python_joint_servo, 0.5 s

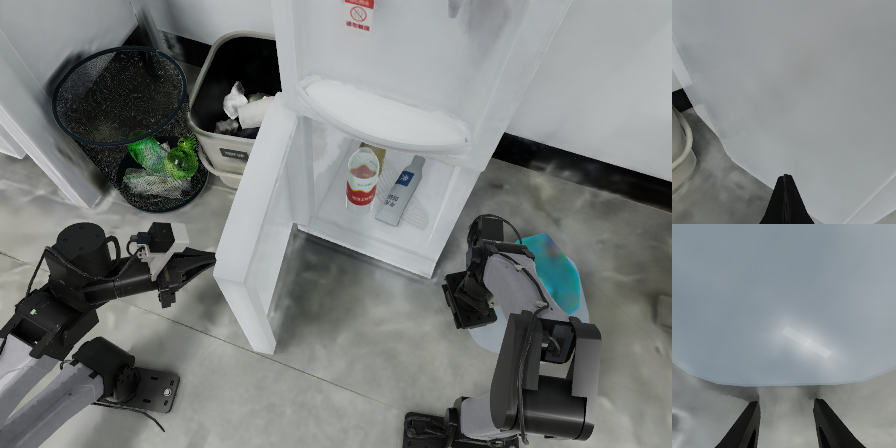R joints 1 88 48 -51 -1 69, 229 -294 19, -3 3 -100, -93 -37 1, 41. L joints -19 28 30 -20 40 12, 179 137 240, 48 -84 -25, -87 -49 0, 0. Camera -98 -93 939, 47 6 -88, 15 -99 1
right.servo_j([0.020, 1.529, 0.831, -0.887, -0.025, 1.210])
right.gripper.move(0.041)
left.servo_j([-0.336, 0.495, 0.529, -0.344, 0.700, 0.210])
left.gripper.move(0.000)

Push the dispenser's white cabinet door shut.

right.servo_j([-0.063, 1.547, 0.800, -0.839, -0.021, 1.067])
right.gripper.move(0.040)
